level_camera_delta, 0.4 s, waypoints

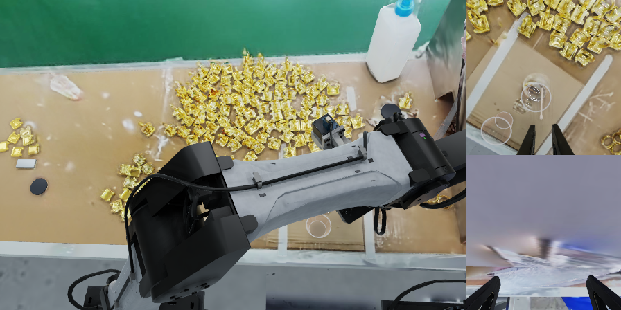R 543 463 80, 7 54 84, 100 -5 -5, 95. L 104 623 203, -15 94 29, 87 -1 50, 19. Camera 696, -12 91 40, 99 13 0

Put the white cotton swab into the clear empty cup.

R500500500 L497526502500499501499
